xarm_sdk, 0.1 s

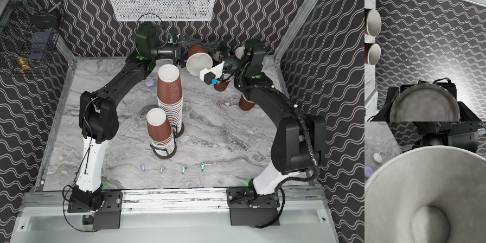R 462 -109 298, 49 86 -12, 24 1 97, 90. L 496 -93 297, 4 -100 -3, 24 -2 97, 66. Camera -46 -25 830, 43 -1 -90, -2 -100 0
right.set_servo_cartesian([462.4, -109.4, 297.5, 97.3, -11.7, 149.2])
right.set_gripper_position(846)
left.set_servo_cartesian([495.7, -92.8, 297.4, 92.0, 13.6, 3.0])
left.set_gripper_position(625)

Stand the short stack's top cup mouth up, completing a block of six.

right.set_servo_cartesian([457.4, -106.0, 306.5, 96.6, -11.6, 149.5])
right.set_gripper_position(850)
left.set_servo_cartesian([495.6, -94.8, 297.7, 92.1, 13.2, 3.2])
left.set_gripper_position(600)
